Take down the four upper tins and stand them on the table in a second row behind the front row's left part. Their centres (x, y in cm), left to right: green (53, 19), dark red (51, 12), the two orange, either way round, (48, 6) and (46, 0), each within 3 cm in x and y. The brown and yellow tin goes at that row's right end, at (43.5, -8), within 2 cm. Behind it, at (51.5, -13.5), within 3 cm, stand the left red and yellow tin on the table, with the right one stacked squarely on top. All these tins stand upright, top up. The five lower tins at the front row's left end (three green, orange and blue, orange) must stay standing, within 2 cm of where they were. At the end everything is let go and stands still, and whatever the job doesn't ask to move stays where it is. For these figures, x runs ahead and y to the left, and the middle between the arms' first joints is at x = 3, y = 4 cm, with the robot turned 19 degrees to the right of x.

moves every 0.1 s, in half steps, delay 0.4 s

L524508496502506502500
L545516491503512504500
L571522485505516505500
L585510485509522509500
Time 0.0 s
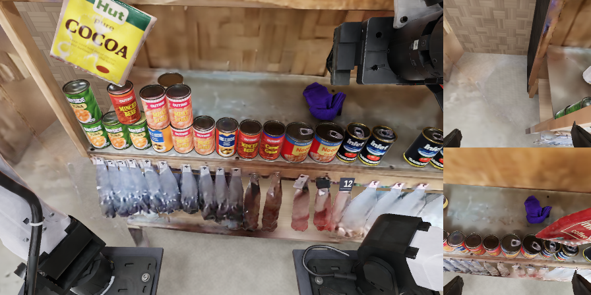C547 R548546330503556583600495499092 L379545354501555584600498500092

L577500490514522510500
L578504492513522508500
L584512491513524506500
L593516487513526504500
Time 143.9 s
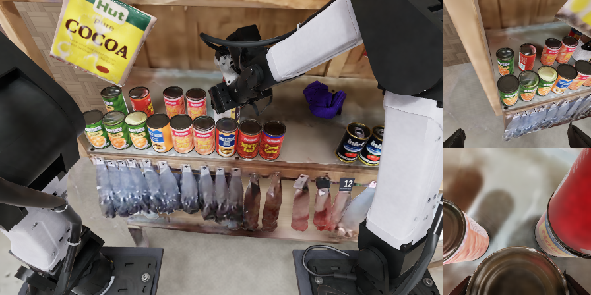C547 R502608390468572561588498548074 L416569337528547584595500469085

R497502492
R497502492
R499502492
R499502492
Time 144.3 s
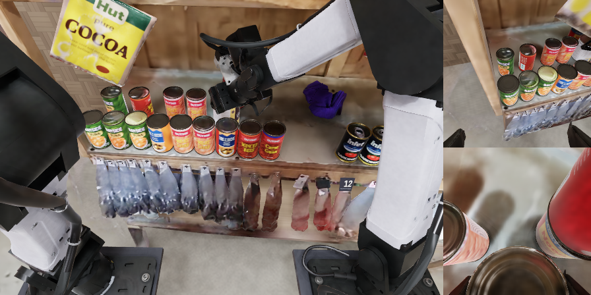C547 R502608390468572562588498548074 L416569337528547584595500469085

R499500494
R501502494
R501500494
R501500494
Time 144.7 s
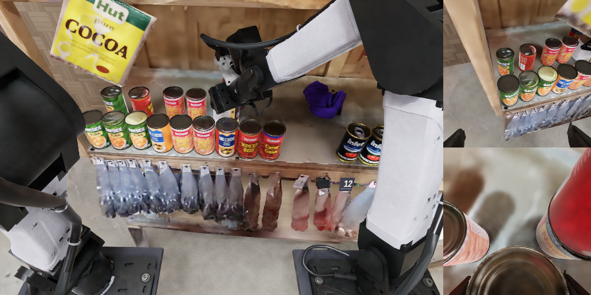C547 R501608390468571562588498548074 L416569337528547584595500469085

R499500494
R499500496
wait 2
R497478505502500502515
R494454511509500505515
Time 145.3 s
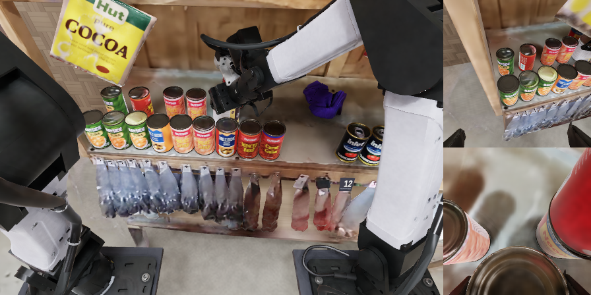C547 R501608390467571562588498548074 L416569337528547584595500469085

R496432513511502504510
R500416512513502504500
R507428505510504502500
R508440499510504500500
R510446486512506502500
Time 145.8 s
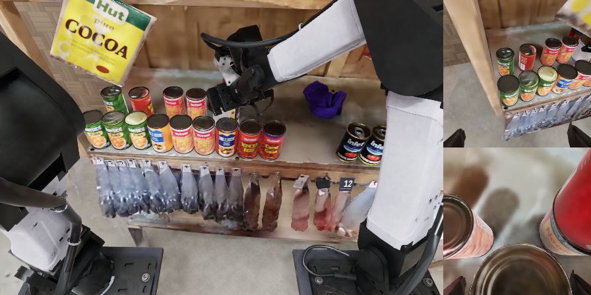C547 R501607389466572560587500550087 L416569337528547584595500469085

R512448472515506506500
R525456456519510507500
R537458452524516508500
R539468462521516505500
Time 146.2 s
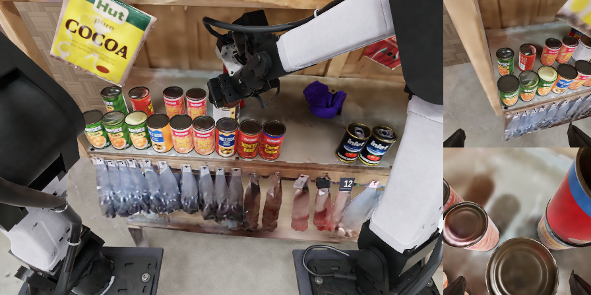C547 R502600386465571561587500550087 L416569337528547584595500469085

R545472465519520503500
R551476462517522503500
R560474454519524503500
R560464456516524501500
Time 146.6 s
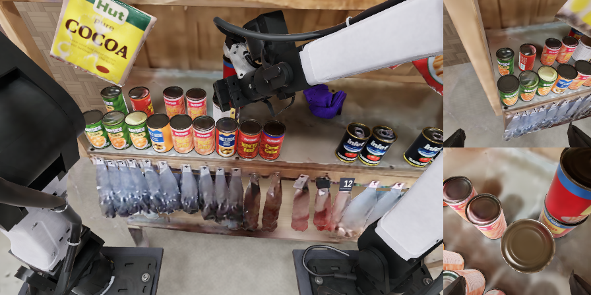C547 R506593376461564566587501549087 L416569337528547584595500469085

R562462458514526500500
R562462458512526500500
R564466458510526498500
R566466455508526497500
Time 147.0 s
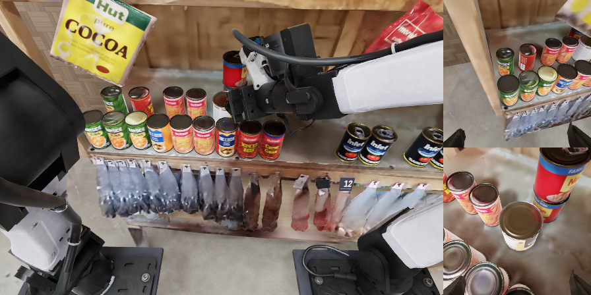C547 R513590366463558573590501544087 L416569337528547584595500469085

R564462458508526497500
R566442457510526500500
R570422455512528502500
R565430462512528502500
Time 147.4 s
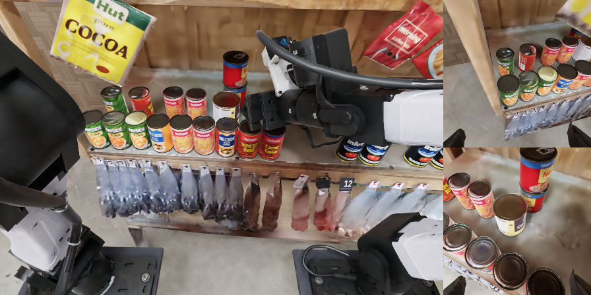C547 R522584355468555577593501537087 L416569337528547584595500469085

R555434475512526502500
R545440487512524500500
R539450492510520500500
R529452502510516500500
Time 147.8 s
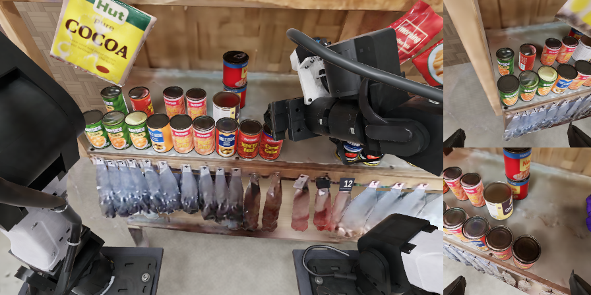C547 R532579343475556579595500530087 L416569337528547584595500469085

R527454504510516500500
R525458504510516498500
R527458502510516498500
R527458504510516498500
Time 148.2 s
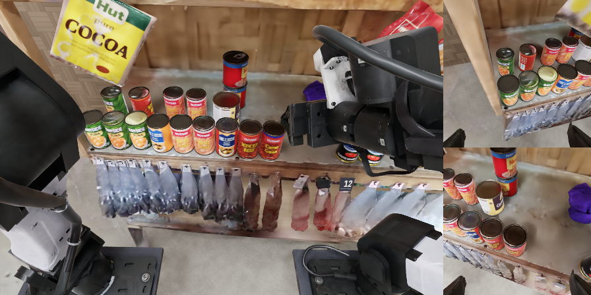C547 R537576337479555581597500525087 L416569337528547584595500469085

R525456504510516498500
R525458502510514498500
R523458505510514498500
R519458507510512498500
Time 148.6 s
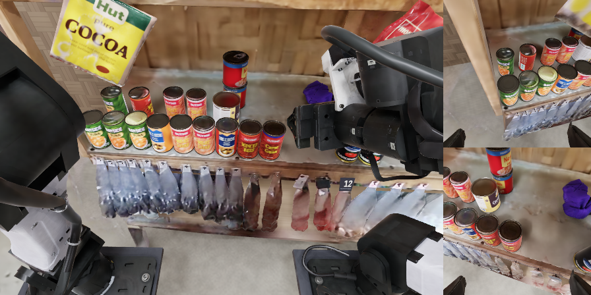C547 R540575335482556581598500522087 L416569337528547584595500469085

R514458512510512498500
R512460512510512500500
R512460514510512500500
R512462514510510498500
